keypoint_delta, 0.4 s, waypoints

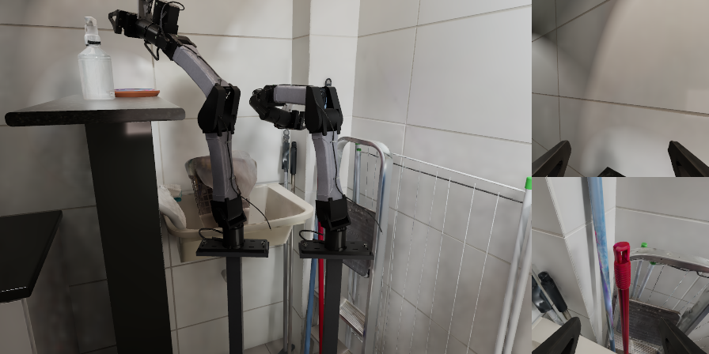R 134 152 1335, 72 28 63, 67 -6 -74, 71. L -444 -194 1198, -76 -37 53, 57 1 82, 92. Camera 476, 0 26 97, 100 0 0

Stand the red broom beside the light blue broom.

R498508502499505501504497495 L500500500502500503497500496
